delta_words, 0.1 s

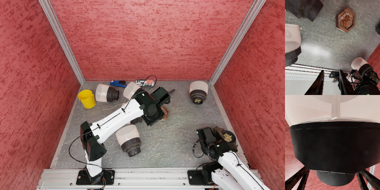R 480 728 284, 88 28 39, -41 0 91, 94. L 77 656 353, 25 95 18, 83 -31 47, 31. Camera 882, 1 78 62, 100 -1 0

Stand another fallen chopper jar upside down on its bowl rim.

R left 11 up 22 away 2 tipaway 5 ccw 6 open 1 L close 1
